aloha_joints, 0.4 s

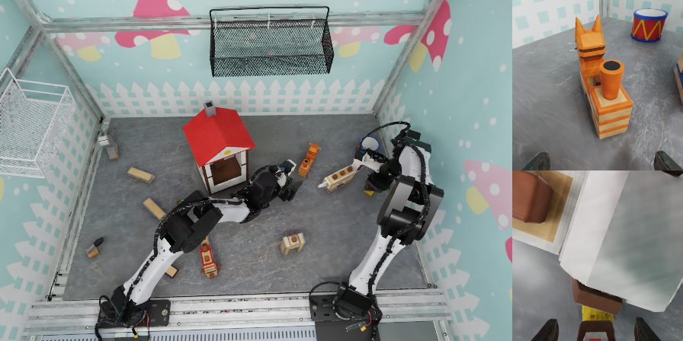R joints -27 121 97 -63 -14 -76, 389 -458 58, 15 19 -97, 76 -65 -1, 58. L joints -49 143 89 37 -2 0, 432 -187 35, 65 -70 -30, -74 -68 0, 76. Camera -105 -27 986, 51 -3 -86, -3 -100 2
[-0.862, 2.498, 1.554, 0.651, -0.032, -0.003, 0.82, -0.476, 2.112, 1.690, -1.098, -0.243, -1.328, 0.62]

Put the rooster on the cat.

[-0.862, 2.498, 1.554, 0.651, -0.032, -0.003, 0.82, -0.477, 2.110, 1.686, -1.093, -0.244, -1.329, 0.16]
